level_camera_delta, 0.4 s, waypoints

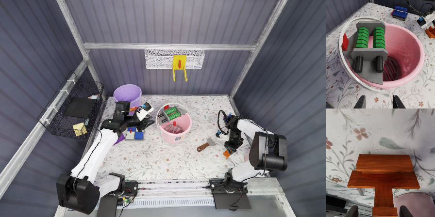R 442 809 339, 20 95 -26, 76 2 65, 46. L -62 605 426, 75 50 43, 50 0 -87, 31. Camera 878, 1 76 64, 100 -1 0

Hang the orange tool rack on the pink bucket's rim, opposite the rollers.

R503506504502501500499 L500500500500500500501
